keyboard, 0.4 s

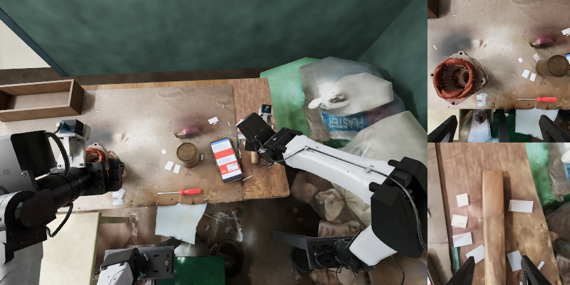R 160 676 271, 10 86 50, 99 -3 -14, 54. L -265 473 113, -3 88 48, 100 0 6, 94. Camera 727, 0 94 35, 100 0 0

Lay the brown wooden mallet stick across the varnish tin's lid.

R> d2 f15 w9
